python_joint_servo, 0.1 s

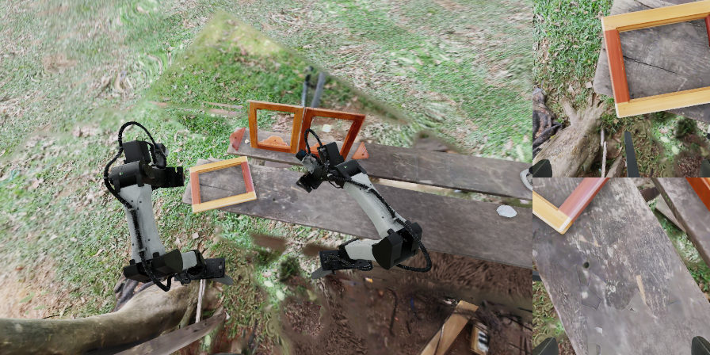R joints 20 77 72 -53 -15 -21, 299 -153 229, 39 42 -82, 72 -69 -1, 85. L joints 13 78 99 -85 7 11, 276 356 320, 46 -1 -89, 1 -100 1, 94. Camera -132 15 1005, 49 -1 -87, -6 -100 -2
right.servo_j([0.350, 1.339, 1.257, -0.925, -0.267, -0.374])
right.gripper.move(0.085)
left.servo_j([0.233, 1.361, 1.731, -1.478, 0.115, 0.199])
left.gripper.move(0.094)

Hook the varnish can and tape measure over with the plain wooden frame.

right.servo_j([0.416, 1.410, 1.231, -0.786, -0.360, -0.455])
right.gripper.move(0.084)
